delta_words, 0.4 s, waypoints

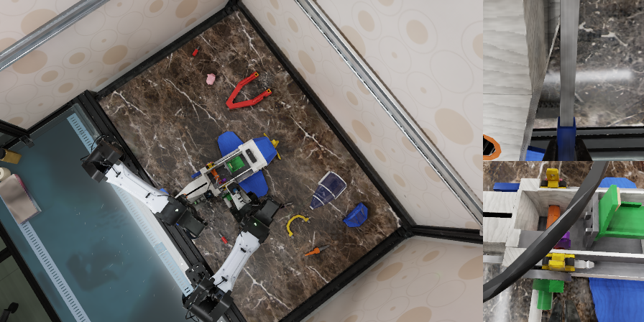R -20 1221 65, -43 71 55, 81 4 58, 3. L -195 1253 11, -1 100 2, 53 2 -85, 12. Camera 1346, 0 99 15, 100 0 0

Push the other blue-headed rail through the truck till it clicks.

R right 40 up 10 away 30 tipnear 18 cw 18 tipleft 9 close 1 L up 1 away 1 tipaway 0 close 12
